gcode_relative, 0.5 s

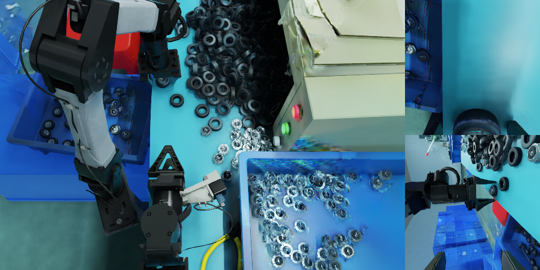R 154 208 132, 34 92 -20, -7 -18 -98, 53. L 212 469 13, -1 -1 -100, 97 -24 -1, 59. Camera 142 -8 744, 14 36 -92, 93 -37 0

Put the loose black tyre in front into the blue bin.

T1 G91 G1 X0.0 Y0.0 Z0.0 A0.0 B0.0 C0.0 S52.0
T2 G91 G1 X1.7 Y1.0 Z3.1 A0.3 B-0.5 C0.0 S26.7
